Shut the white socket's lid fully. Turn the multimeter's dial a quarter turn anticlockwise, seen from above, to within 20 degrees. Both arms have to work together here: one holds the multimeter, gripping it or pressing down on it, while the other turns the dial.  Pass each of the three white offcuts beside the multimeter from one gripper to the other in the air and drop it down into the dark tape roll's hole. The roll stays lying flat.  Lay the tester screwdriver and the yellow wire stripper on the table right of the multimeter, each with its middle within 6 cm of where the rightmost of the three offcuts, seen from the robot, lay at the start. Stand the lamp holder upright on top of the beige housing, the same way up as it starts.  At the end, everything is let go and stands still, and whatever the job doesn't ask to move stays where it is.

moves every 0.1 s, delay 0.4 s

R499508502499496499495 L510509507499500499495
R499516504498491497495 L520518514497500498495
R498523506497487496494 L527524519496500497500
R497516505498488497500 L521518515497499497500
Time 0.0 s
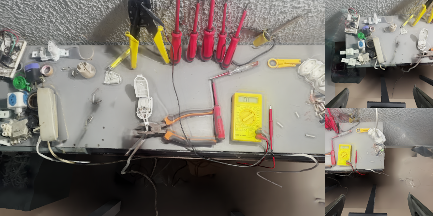C577 R595575248503588548600500493092 L417575257502589546600500496092

R496516505498487497492 L520518515498498497495
R495518507498486497492 L523518518498498497495
R495523507497484496494 L528524520497498497495
R494518506497486497500 L521520516497498497500
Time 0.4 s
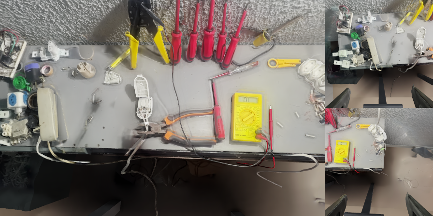C577 R595581249503589545600497500084 L423581261505591542600498494088

R494518506497486497492 L521519515497497497492
R494519508498485497495 L524518517498498497493
R494524508497484497495 L530524520497499497500
R494519506497486498500 L522520515497498497500
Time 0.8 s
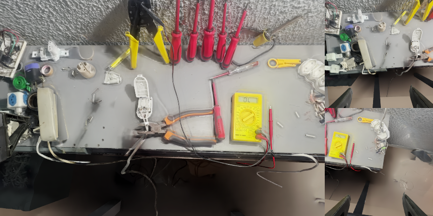C577 R595587250501591542599493512075 L431588266507592539600495494081

R494519506497486498492 L522519515497498497495
R494519508498485498492 L524519517498498497495
R493523508497483497495 L530523520497499496500
R493519506498486498500 L523519515497499497500
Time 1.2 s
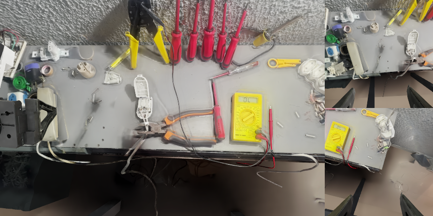C577 R595593252500592539596490524067 L439595272510593536599492494075

R493519506498486498492 L524519515497499497495
R494520507498486498495 L528518518498500496495
R494524508496484497495 L533521522497500495494
R494520505497487498500 L526513518499500496500
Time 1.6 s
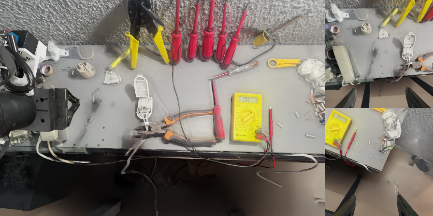C577 R594600254498594535592488537059 L446603277512594532599489495070

R495519505497486498495 L528509521500500494492
R495521506497485497492 L532507524501500493493
R495525508496483496492 L537513527500500493500
R495520505497487497500 L529510518500501494500
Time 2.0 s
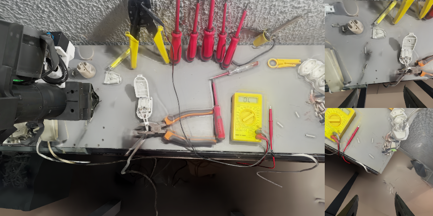C577 R593607256497595532586487549051 L452613281512596526599488496063

R496521505497486496492 L529510518499500494500
R497524506497484495495 L531510522500500493500
R497527506495484495495 L533512523499501493500
R498530505494482495492 L534518520497501493500
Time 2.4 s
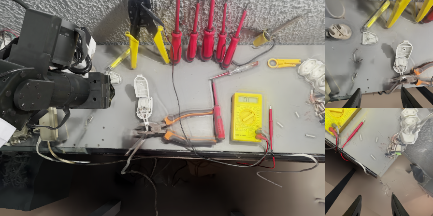C577 R593613257495596528579486560041 L460620287515596523599486497056

R498531507495480494492 L534518522498501492500
R498526506496483494494 L530512519499501492500
R497526506495481494495 L522503512500501493500
R497526508495480493500 L516494509502501495500
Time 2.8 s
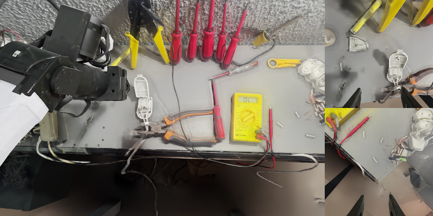C577 R592621259495597524569486571032 L466627292518597519598482498056

R498520507496484494500 L513489508503501495500
R499518508496484494500 L512490508503501496500
R499514510497484494500 L511492507503501496500
R499514512497484494500 L511492507503501497500
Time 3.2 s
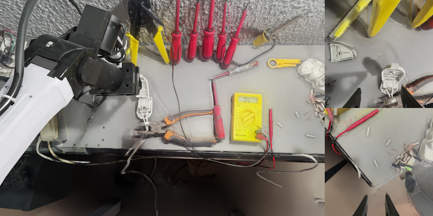C577 R591629262496598519554487583023 L471633295521597514598479499056

R500506513500488496500 L509494505502501497500
R501501515502490496500 L506497503
R501499516502490496500 L502500501
R501502516501490496500
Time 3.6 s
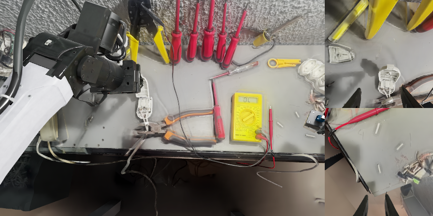C577 R590637262497599511540491591022 L473632296523596516597477498056

R500503515501491496500
R501502514501491497500
R500501515501491497500
R501499514502493497500
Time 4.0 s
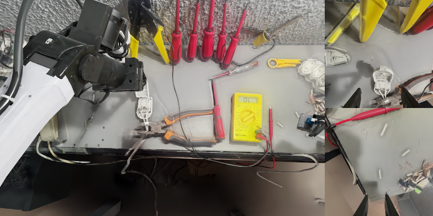C577 R589640264498600508531492595022 L475631297525595517597475497056

R500498512502495497500
R500496511503497498500
R501496511503498498500
R501496510503498499500
